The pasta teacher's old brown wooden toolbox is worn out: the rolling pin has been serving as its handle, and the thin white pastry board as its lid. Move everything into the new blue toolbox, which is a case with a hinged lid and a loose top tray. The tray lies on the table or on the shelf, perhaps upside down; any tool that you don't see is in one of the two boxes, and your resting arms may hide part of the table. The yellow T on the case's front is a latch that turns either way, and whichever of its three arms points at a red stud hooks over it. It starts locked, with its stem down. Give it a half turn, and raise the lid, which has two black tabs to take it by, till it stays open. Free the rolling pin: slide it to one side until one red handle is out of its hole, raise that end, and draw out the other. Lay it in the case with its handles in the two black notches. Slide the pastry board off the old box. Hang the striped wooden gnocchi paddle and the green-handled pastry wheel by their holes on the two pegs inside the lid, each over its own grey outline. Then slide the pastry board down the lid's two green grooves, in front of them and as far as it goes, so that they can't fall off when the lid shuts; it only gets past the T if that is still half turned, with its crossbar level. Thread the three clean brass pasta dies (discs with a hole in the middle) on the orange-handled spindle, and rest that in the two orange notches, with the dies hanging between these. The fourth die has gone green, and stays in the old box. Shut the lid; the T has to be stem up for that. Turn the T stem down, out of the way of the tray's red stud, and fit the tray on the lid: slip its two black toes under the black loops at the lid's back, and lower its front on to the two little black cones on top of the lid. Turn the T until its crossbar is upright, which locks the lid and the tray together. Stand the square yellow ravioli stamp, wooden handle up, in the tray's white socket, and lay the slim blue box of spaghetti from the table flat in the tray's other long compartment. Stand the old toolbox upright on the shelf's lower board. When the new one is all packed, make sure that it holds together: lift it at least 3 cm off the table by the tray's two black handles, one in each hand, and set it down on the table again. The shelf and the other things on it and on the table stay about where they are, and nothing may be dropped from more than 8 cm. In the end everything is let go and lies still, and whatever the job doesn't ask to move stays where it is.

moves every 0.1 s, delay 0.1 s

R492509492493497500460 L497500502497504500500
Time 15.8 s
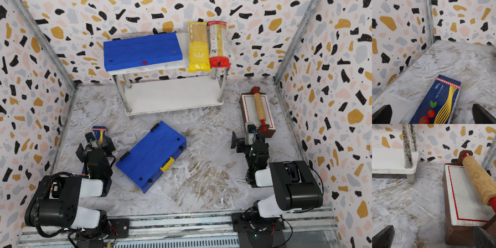C557 R567711379497526597600495505095 L400707364450519585587508549095

R484518485487495501460 L493500505494508500500
R471514478485491501460 L485492506495508499500
R464510474485489501460 L481482509498507499500
R466509474486490501460 L483480510499506500500
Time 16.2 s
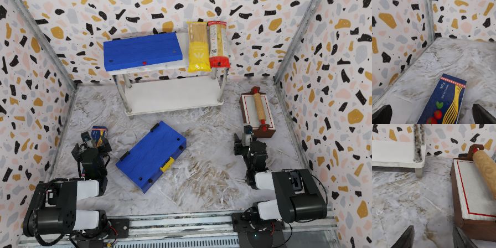C557 R561711375490532594599495512038 L396707364452522585588508547095

R467507475486490501472 L487483508500505500500
R466505477487490500489 L489486506500504501500
R465498479489490500500 L488485505501502501500
R464492481490490500500 L491484505503501501500
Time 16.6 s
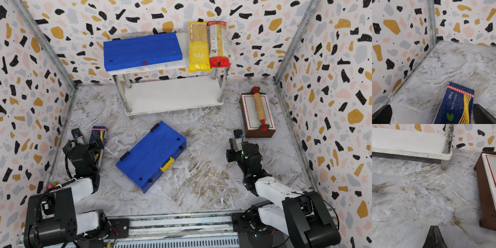C557 R548711367476541588596497527000 L390703365454523586589507546095

R465492481490491499500 L496484505503501501500
R466493481490491498500 L499487504503501502500
R467495480490491497500 L499488503503500502500
R467494480490491497500 L498488503503500502500
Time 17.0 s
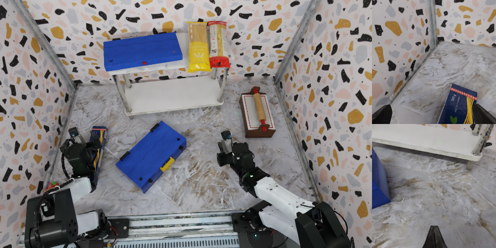C557 R533708359463549579590498543000 L388702365454523586589507545095

R467492480491491497500 L498488503503500502500
R466491480491491497500 L498488503503500502500
R466491480492491496500 L498488503503500501500
R466493481491491496500 L499492502
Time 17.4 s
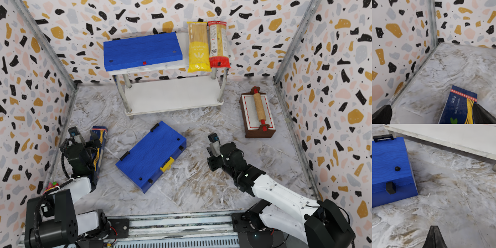C557 R522705353455555570584499554000 L388700365454522586589508545095

R466494481492491495500 L499496501
R466493481492491494500
R466492480493491494500
R465491481493491494500
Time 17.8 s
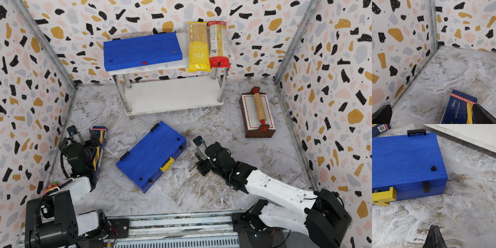C557 R509703345449563559575500566000 L388699366454520586589507546095

R468492483494492495500
R472493486495493495500
R483495490497496496500
R485496494498497497500
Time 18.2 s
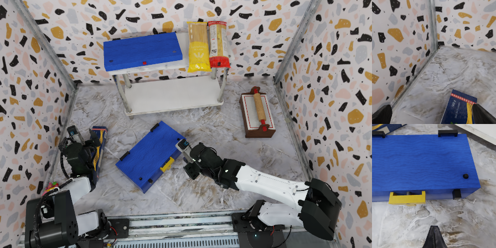C557 R498701339446568549567500574000 L388699366454520587589507545095

R485497497498498498500
R483497499499498499500
R484496500499498499500
R489495500
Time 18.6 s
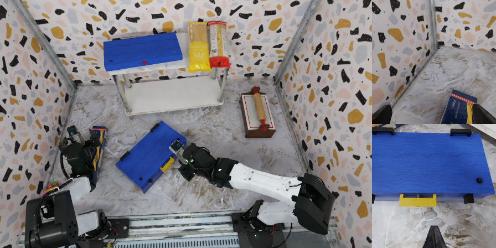C557 R494702337446571546564499576000 L388699366454520587589507545095

R491496502
R493498503
R492501504
R491500505
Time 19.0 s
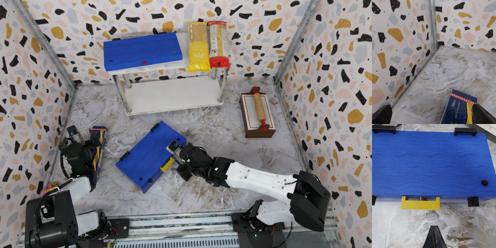C557 R492703338447572545564499577000 L388699366454520587589507545095

R490498506
R491494505502500503500
R492492504502500503500
R494491503502500503500
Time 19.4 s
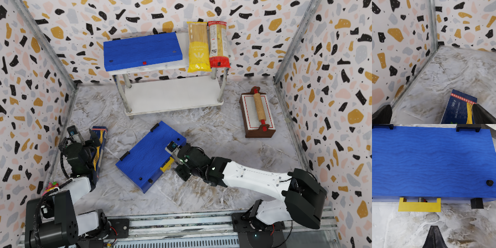C557 R491705338448573545564499577000 L388699366454520586589507545095

R494492503
R495493503
R495493503
R496493502
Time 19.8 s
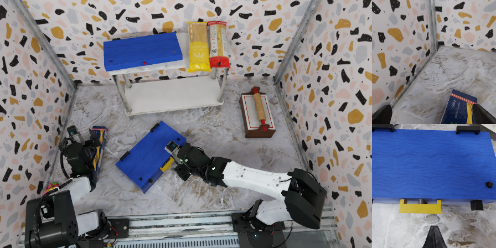C557 R490705338447572545564499577000 L388699366454520586589507545095

R496495502
R498497501
hold
hold
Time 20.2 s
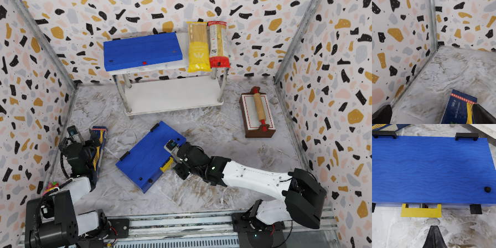C557 R489703339446571546564499577000 L388699366454520586589507545095

hold
R496504504
R492507508500500501500
R491512512
R492513513500501501500
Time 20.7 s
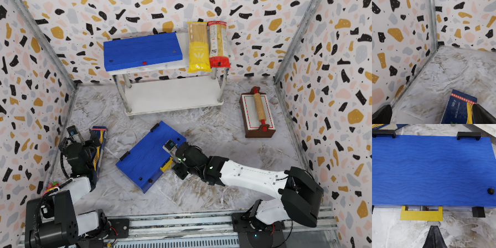C557 R488705340446571545564499577000 L388699366454520586589507545095

R494509510
R497505508
R498501505
R499501504
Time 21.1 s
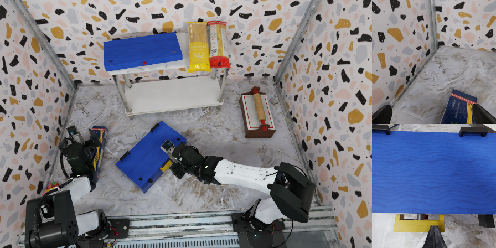C557 R486709342446571546564499577000 L388699366454520586589507545095

R500507503496499504500
R501514503493499507500
R501519502489498511500
R500524498485498513500
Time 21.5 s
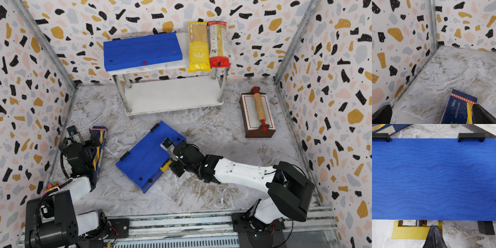C557 R485709344443569545564503577000 L388699366454520586589507545095

R498525494483498514500
R496523490483498514500
R498522487485498510500
R501520486488498506500
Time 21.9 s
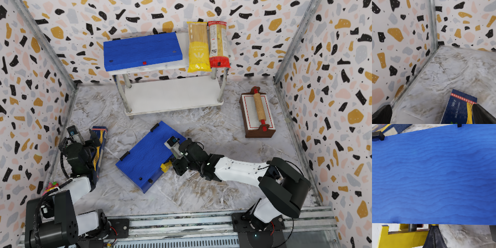C557 R485715344436567536563520575000 L388699366454520586589507545095

R512515485491498502500
R522512484493499499500
R527507484497501495500
R527498485503503492500
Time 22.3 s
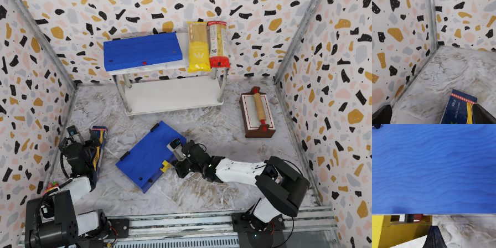C557 R487719342435569532563526573000 L388699366454520586589507545095

R516490485510503487500
R508490483514503482500
R503490483517503478500
R502485489520504478500
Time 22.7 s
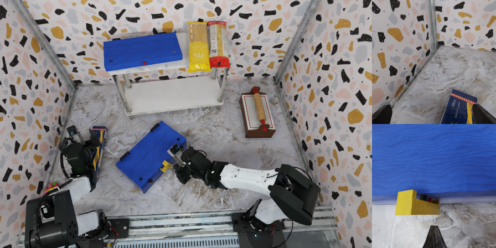C557 R488715335440571538564514575000 L388699366454520586589507545095

R502481492521505479500
R501482491521504479500
R500487492517503482500
R499493493514502485500
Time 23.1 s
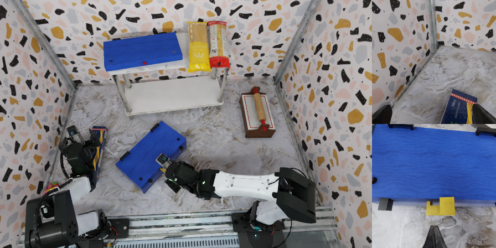C557 R481706328450568553564488576000 L388699366454520586589507545095

R500501503509501489500
R498505509506500492500
R497509516503501494500
R496510519502501496500
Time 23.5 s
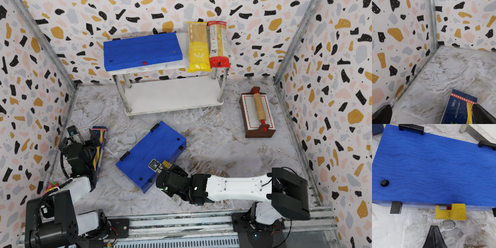C557 R479706327454568557562479576000 L388699366454520586589507545095

R499507519502502497500
R501504514
R502501508
R502501506501499498500
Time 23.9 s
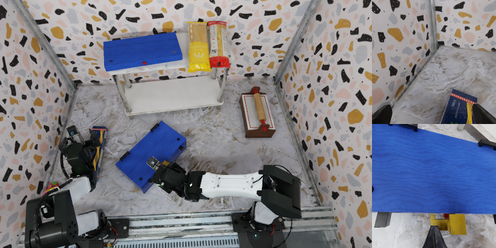C557 R477708331456568558562476575000 L388699366454520586589507545095

R506499509
R510497512500499498500
R512496514498498500500
R512494514497497502500
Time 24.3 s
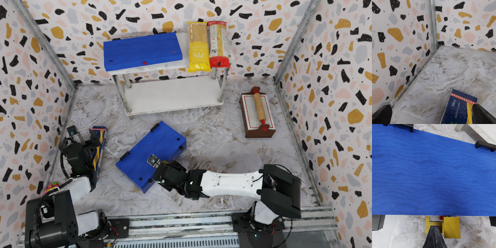C557 R478709334457569559562476574000 L388699366454520586589507545095

R513494513493497506500
R514496512491498510500
R513500508492498508500
R512504504493498506500
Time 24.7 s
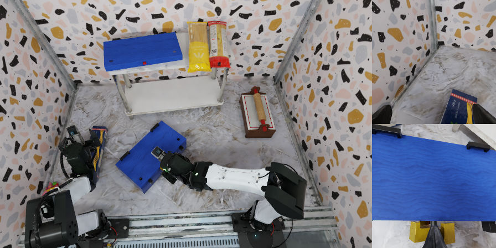C557 R481707340452569553564486576000 L388699366454520586589507545095

R510505502494498504500
R511506502494499504500
R512507503494500503500
R512508503494500503500
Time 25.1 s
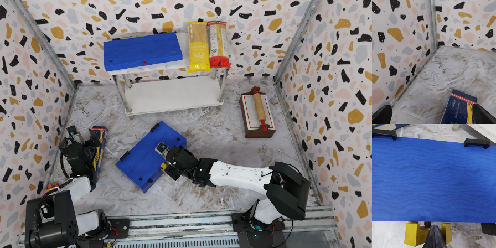C557 R482707341448570550563492577000 L388699366454520586589507545095

R512508502495500502500
R513509502496501502500
R511507499497500501500
R510505498
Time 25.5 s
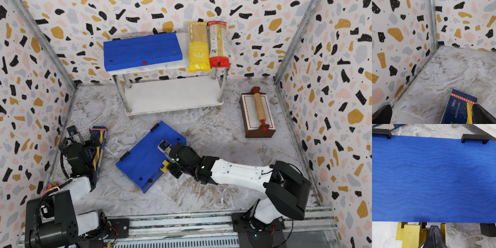C557 R483709343447570548564496577000 L388699366454520586589507545095

R508503498
R508503498
R508503498
R508503498
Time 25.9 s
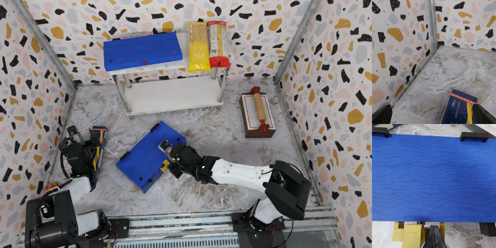C557 R484709343447570547564496577000 L388699366454520586589507545095

R507503498
R505502498
R503502499
R501501499
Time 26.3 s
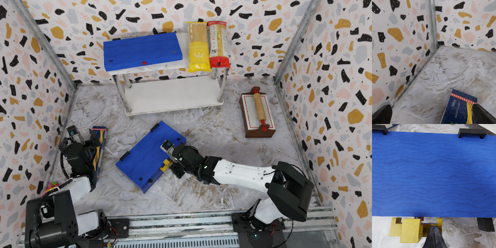C557 R486710343447570547564498577000 L388699366454520586589507545095

hold
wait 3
R502499497
R504497495499500498500
R507492491
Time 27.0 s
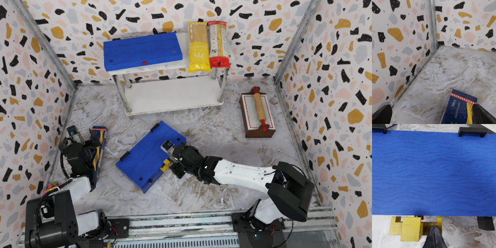C557 R486710342447571547564497577000 L388699366454520586589507545095

R510488487
R512483491500498501500
R514482494500497502500
R515495510
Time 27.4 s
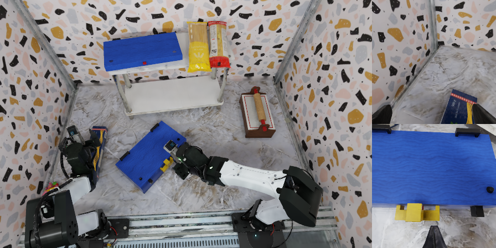C557 R490705340447571546564498577000 L388699366454520586589507545095

R516506522500498501500
R512513524
R507514520501497500500
R501512517501496501500
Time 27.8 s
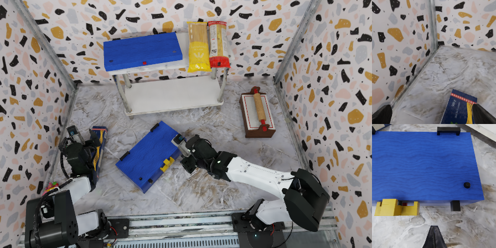C557 R496706346447571546565499576000 L388699366454520586589507545095

R500510516501497501500
R500508515
R498506512
R498505510
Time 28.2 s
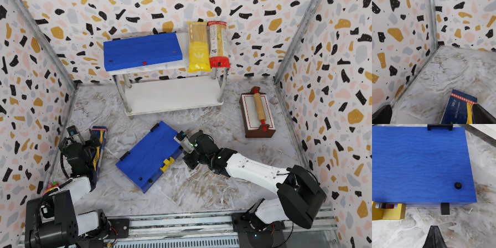C557 R498708351447572546565500576000 L388699366454520586589507545095

R498506509501498500500
R499506509
R500506509501499500500
R500505510
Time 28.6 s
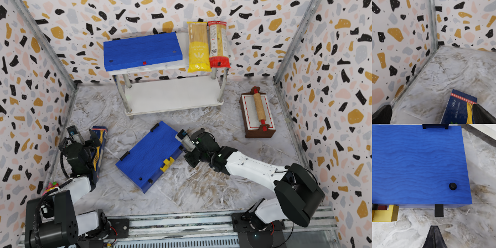C557 R500710353448572545565500576000 L388699366454520586589507545095

R498504508
R496504505
R495504503
R495503503
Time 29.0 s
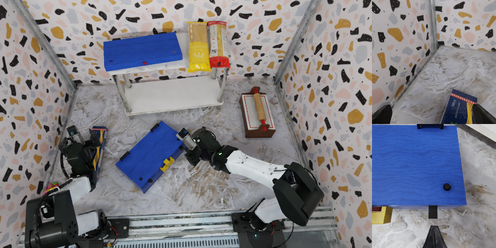C557 R500710355447572546565499576000 L388699366454520586589507545095

R496503503
R496504503
R497503502
R498501502
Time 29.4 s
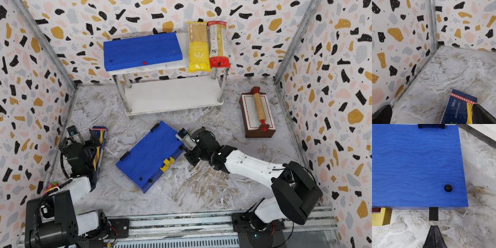C557 R499711355447572545564499576000 L388699366454520586589507545095

hold
hold
hold
hold
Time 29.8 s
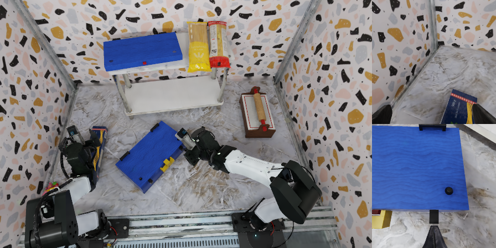C557 R499711355446571546564499577000 L388699366454520586589507545095

hold
R500500500500501500526
R499499500500501500526
R497502502500501500518
R495504505
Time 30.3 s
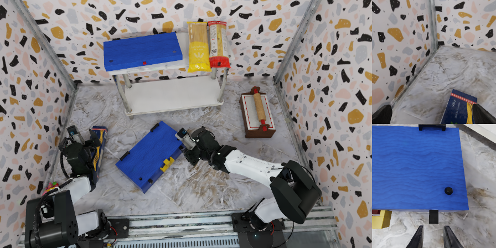C557 R499711355446571546564499577025 L388699366454520586589507545095

R493506506
R493504506
R492499506
R492498507
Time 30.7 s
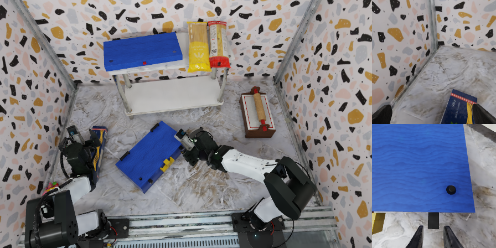C557 R498715356447572545564499577025 L388699366454520586589507545095

R492499507
R493500507
R494497506
R495494505
